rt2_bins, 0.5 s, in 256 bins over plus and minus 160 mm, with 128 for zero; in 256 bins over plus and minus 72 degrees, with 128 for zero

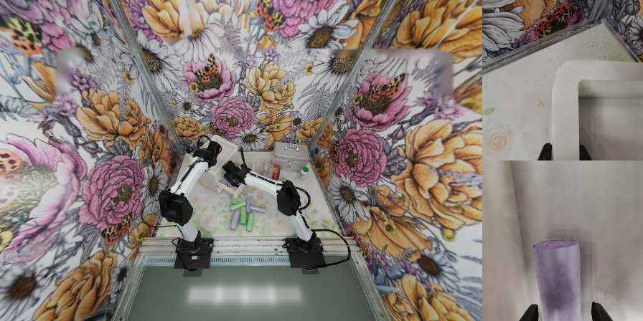R 373 128 127, 47 34 -81, -48 -67 -56, 42. L 388 308 261, 44 59 -68, 85 -51 11, 17. Camera -128 55 901, 65 -1 -76, -1 -100 1

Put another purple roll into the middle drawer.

0 111 64 188 122 137 128 115 128 128 128 128 128 128 247
